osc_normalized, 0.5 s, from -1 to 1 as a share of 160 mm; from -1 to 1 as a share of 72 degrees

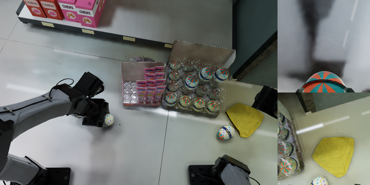R 201 -420 236, 47 -26 -84, -48 -88 0, 66. L 208 96 27, -7 -40 -91, 98 -19 1, 47. Camera 0 -4 785, 39 -4 -92, -2 -100 3

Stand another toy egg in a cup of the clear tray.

[0.000, 0.000, 0.000, 0.000, 0.000, 0.000, -0.44, -0.031, -0.095, 0.322, 0.021, -0.123, -0.094, 0.13]
